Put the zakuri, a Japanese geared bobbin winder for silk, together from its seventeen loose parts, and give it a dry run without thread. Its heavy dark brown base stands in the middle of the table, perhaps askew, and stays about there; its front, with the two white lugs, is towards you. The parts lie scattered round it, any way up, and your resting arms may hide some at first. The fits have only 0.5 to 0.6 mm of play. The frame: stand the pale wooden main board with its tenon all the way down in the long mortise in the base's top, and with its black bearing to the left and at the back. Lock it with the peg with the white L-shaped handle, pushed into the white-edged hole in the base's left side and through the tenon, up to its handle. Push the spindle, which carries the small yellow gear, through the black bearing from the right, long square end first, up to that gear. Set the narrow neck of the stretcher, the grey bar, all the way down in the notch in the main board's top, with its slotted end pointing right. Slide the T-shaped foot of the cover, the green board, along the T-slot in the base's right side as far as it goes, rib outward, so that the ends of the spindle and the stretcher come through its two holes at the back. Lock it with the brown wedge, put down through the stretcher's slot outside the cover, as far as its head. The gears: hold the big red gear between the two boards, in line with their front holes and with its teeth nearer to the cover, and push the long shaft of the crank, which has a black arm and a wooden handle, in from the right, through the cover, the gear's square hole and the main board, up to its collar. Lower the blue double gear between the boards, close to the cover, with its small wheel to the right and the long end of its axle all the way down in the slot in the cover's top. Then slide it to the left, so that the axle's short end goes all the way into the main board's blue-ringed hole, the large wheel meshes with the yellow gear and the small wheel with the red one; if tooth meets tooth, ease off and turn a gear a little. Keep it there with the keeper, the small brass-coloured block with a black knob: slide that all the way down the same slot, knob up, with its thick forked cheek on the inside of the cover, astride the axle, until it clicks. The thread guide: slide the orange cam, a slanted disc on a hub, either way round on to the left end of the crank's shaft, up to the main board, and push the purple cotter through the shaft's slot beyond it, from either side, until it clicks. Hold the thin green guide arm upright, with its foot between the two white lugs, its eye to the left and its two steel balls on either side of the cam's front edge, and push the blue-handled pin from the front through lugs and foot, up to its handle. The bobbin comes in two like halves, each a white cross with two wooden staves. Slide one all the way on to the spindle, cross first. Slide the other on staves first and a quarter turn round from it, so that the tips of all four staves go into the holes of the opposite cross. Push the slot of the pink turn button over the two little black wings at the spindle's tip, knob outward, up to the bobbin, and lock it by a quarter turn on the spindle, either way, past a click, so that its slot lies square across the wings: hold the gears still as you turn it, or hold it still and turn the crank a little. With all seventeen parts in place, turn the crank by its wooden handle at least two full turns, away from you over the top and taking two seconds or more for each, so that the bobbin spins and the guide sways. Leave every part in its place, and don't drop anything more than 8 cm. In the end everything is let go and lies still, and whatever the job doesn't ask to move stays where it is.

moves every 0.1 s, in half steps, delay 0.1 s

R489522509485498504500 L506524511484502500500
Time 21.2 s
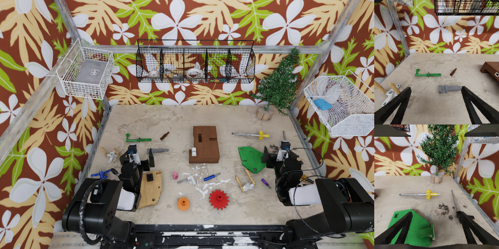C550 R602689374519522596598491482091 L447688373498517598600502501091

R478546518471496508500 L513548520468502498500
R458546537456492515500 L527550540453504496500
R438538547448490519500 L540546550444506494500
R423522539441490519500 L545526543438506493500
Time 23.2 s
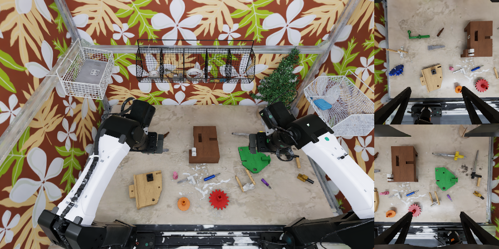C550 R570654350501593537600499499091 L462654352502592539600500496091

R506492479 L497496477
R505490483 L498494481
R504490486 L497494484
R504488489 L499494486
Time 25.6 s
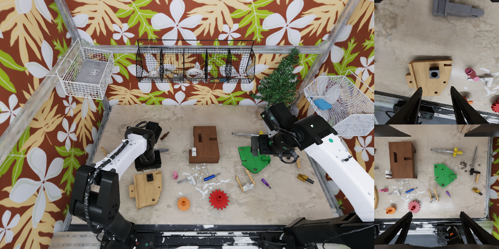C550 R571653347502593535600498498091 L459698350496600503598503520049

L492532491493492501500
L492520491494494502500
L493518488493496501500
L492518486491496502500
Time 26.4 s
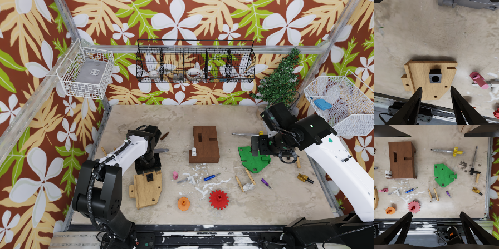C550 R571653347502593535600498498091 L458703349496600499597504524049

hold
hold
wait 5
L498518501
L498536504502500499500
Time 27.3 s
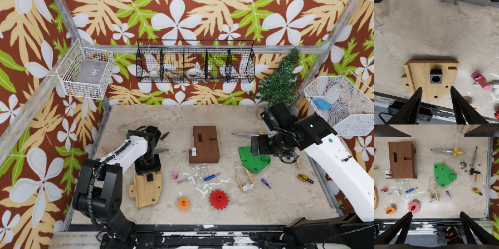C550 R571653347502593535600498498091 L458703348496600498597504525049

L497546503
L498546507
L499538511504500499500
L498536510
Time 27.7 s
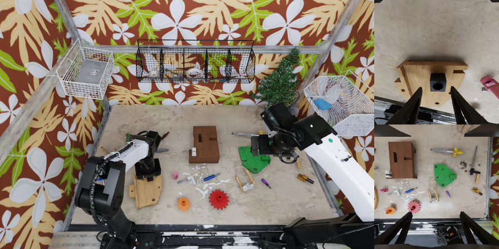C550 R571653347502593535600498498091 L457710346495600496597506525049

L498524510
L498512510
L498500514
L498500514
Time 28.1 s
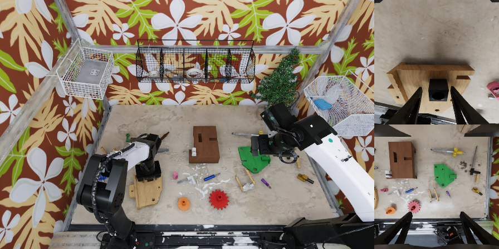C550 R571653347502593535600498498091 L457714346495600495597506525049

L500500513
L499500511
L499500511
L500500510
L499500508503502500460
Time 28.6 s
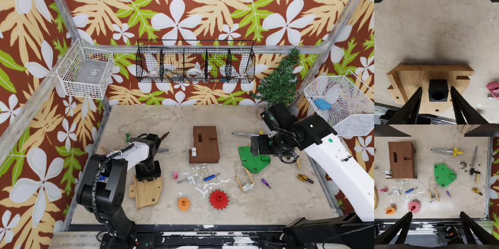C550 R571653347502593535600498498091 L457714346496600495597505525049

L499500508503500500460
L497500500498500501471
L497500497498500501473
L497500497497500503473
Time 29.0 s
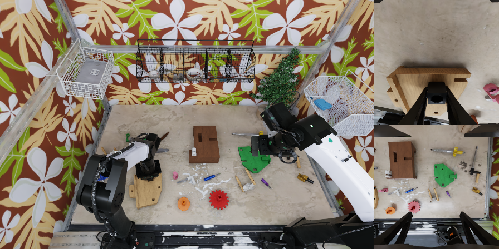C550 R571653347502593535600498498091 L457714348496600498597504525029

L497500497498500501473
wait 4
L497480490494502502490
L496460483491502502490
L502428486488500502490
L510400490489500499490
L532368505492496486490
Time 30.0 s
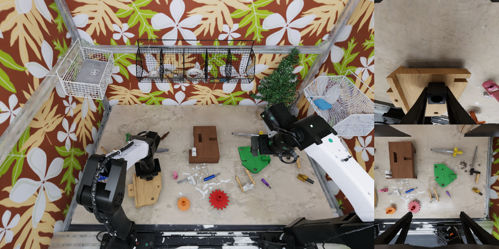C550 R571653347502593535600498498091 L457710348495600496597505525029

L552348510496492475490
L588348524498488456490
L615360531500484439490
L636392542497482426490
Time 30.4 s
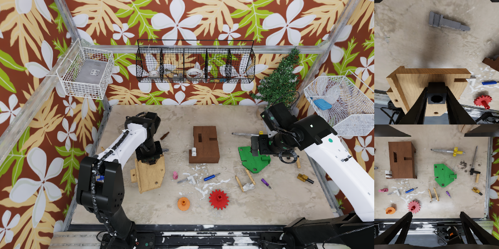C550 R571653347502593535600498498091 L464688358506600503596493528029

L649416552495482417490
L659432567495484411490
L665432580500486408490
L667424596509492403490
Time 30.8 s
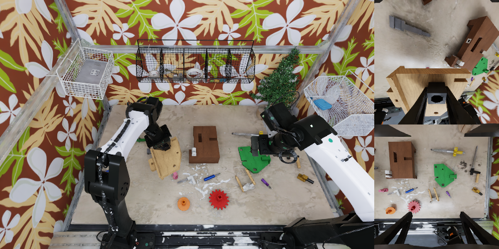C550 R571653347502593535600498498091 L481679370538592506585463537029

L666414605514496399490
R475506520499488508500 L660402615521502396490
R449512541501476517500 L655390619526508392490
R412530573500458528500 L640382613533518391490
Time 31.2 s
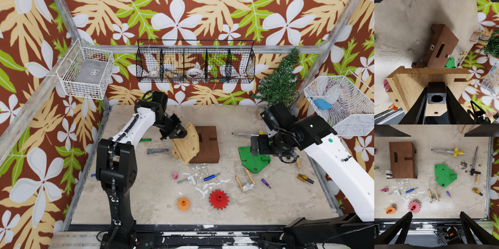C550 R570653348500593536600499500091 L500677387569571513562433540029

R387542599502446537500 L627376603540526393490
R375552616507434543500 L604376578545534402490
R367554622512428550500 L582376557551540410490
R378554616517426550500 L557388526555546425490
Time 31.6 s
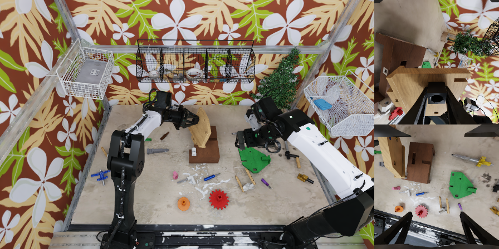C550 R557661361480593531597514521091 L515674406591536519529410531029

R386550610522428549500 L537406501560550434490
R414542585520442541500 L516448479552546450490
R435532563516456533500 L495488468547542462490
R459510535513470526500 L484508467532532476490
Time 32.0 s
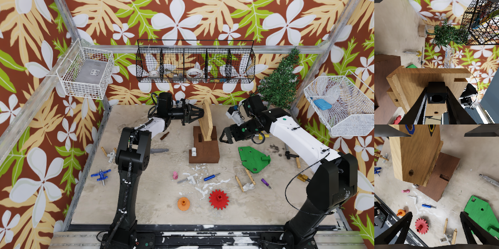C550 R544673376455586525583529547091 L520671412599506511505401511029

R474496519509480518500 L482510471524524486490
R481494508506488513500 L487492472521520491490
R485496504502490509500 L494480474521518494490
R488500502501492507500 L498480476516516495490
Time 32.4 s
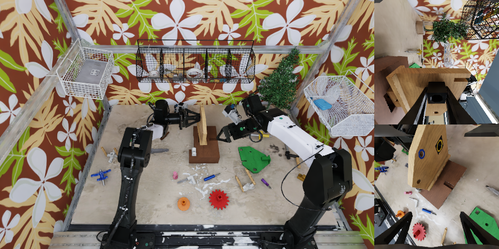C550 R541673379448582526577532555091 L517677411600499506499400505029

R490500500501494507500 L502480478512514496490
R493502503499496506500 L504480479510512497490
R495502504 L504480479509512498490
R498504501 L504480479509512498490
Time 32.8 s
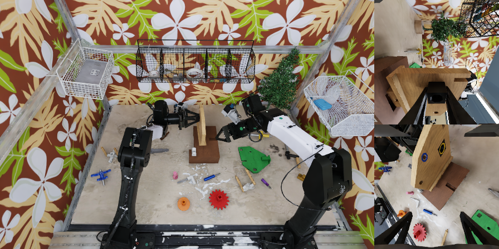C550 R540673380445580525575534557091 L516677411600498505498400503029

L504480479509512498490
L503480482509510498490
L503482487507506497490
L504484492506504498490
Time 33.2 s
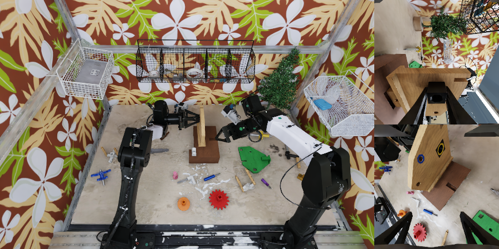C550 R540674380445580524574535557091 L516677409600498501498400501029

L503486495
L502488499
L503490500
L501490502
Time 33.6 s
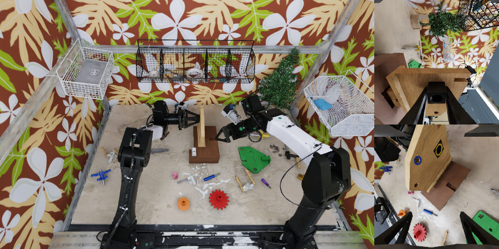C550 R540674380445580524574535557091 L516676408600497499497400500029

L501492502
L501492502
L501492502
L500492503
L500492503
L500492503
L501492502
L500492500
L500492500
L498492501
L500492500
L500494500
L501496502
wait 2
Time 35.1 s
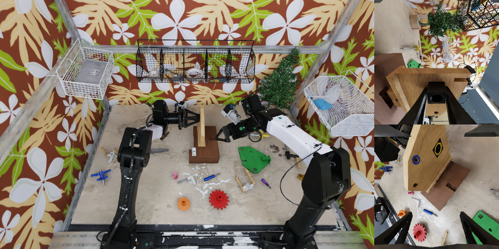C550 R540674380445580524575535557091 L516675408600497499497400499029

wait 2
L497504500
L496506498500500503490
L497508497
L500512497
L500508497
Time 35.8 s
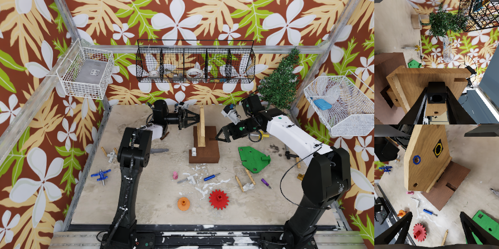C550 R540674380445580524575534557091 L516676408600498499498400500029

L500506497
L500506497
L500504497
L499504498
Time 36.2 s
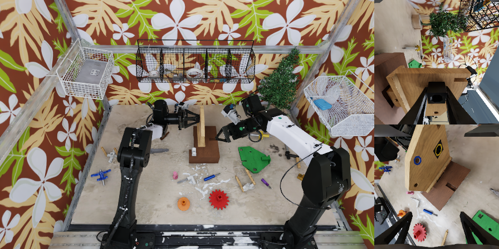C550 R540674380445580524575534557091 L516676408600498500498400500029

L499504498
L500504497
L500504497
L500504497
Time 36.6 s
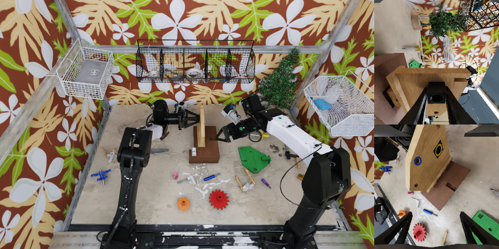C550 R540674380445580524575534557091 L516676408600498500498400499029

L499504498
L499504498
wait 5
L499502498
hold
hold
hold
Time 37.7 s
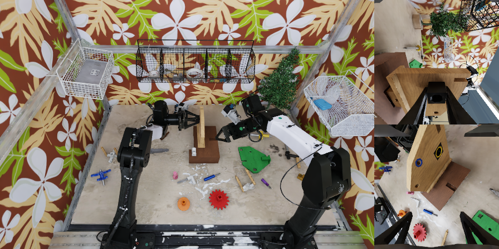C550 R540673380445580524575534557091 L516677407600498500498400500029

hold
hold
L498498501
L497498503
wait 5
L497500503
L497502503500500497490
L495506504
L495510504
L498522501
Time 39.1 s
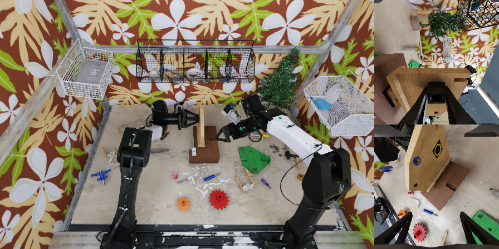C550 R540673380445580524575534557091 L515676408600497500497400497029

L498532501492500499490
L500540500492500499490
L501548502490500500490
L501558502488500502490
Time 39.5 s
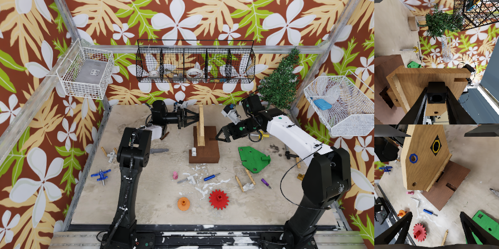C550 R540673380445580524575534557091 L515674408600496500496400495029

L501566502484500503490
L501570502484500503490
L500572500484500503490
L500572500486500501490
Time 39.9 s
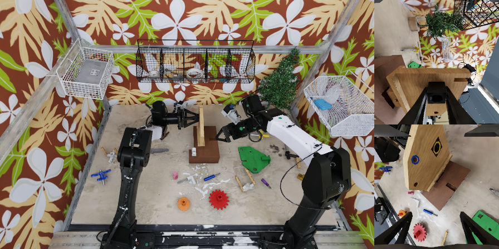C550 R540673380445580524575534557091 L515675408600496500496400494029

L500572500484500503490
L500568500484500503490
L502564499484500503490
L500566497483500504490
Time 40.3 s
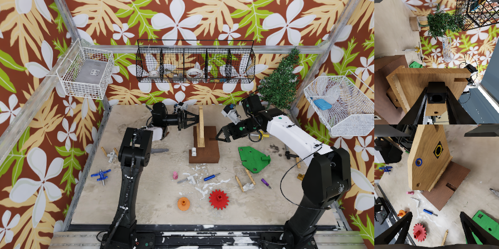C550 R540673380445580524575534557091 L515677408600496500496400495029

L502566499483500504490
L500566500483500504490
L500560500484500503490
L500554500487500503490
L500552500487500503490
L500552500487500503490
L500552500487500503490
L500552500487500503490
L500552500487500503490
L500550500487500503490
L501550502487500503490
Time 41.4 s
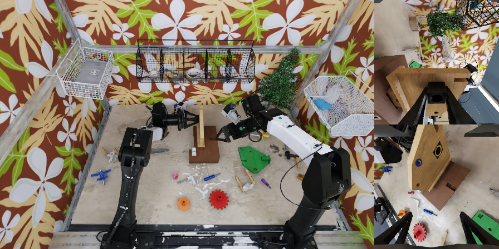C550 R540673380445580524575534557091 L515677408600495499495400494029

L501548502487500503490
L500500500500500500490
hold
hold
